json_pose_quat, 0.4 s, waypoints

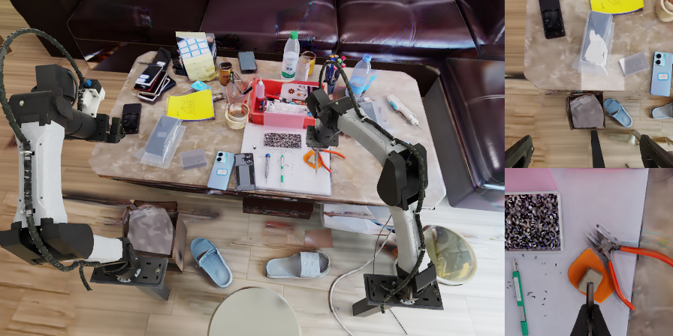R 437 -154 102, 24 2 -97, 0 -100 -2, 6. L 273 445 318, 48 -1 -88, -1 -100 1, 93. Camera -198 31 944, 53 3 -85, 7 -100 1
{"right": {"position": [0.437, -0.154, 0.102], "rotation": [0.012, -0.993, 0.004, -0.120], "gripper": 0.006}, "left": {"position": [0.273, 0.445, 0.318], "rotation": [0.005, 0.969, -0.004, 0.247], "gripper": 0.093}}

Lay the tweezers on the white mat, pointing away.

{"right": {"position": [0.433, -0.092, 0.076], "rotation": [0.007, -0.995, 0.003, -0.099], "gripper": 0.000}}
